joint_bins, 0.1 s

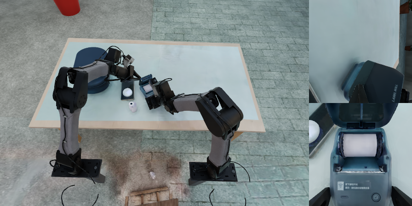R joints 37 110 56 8 4 4, 379 -34 34, 59 36 -73, 52 -85 0, 90. L joints -15 130 95 -22 46 -26, 480 59 75, 18 -79 -59, -14 -62 77, 0. Camera -132 -27 843, 51 -1 -86, 2 -100 2

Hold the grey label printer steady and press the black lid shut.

128 128 128 128 128 128 235 127 126 124 131 127 126 1
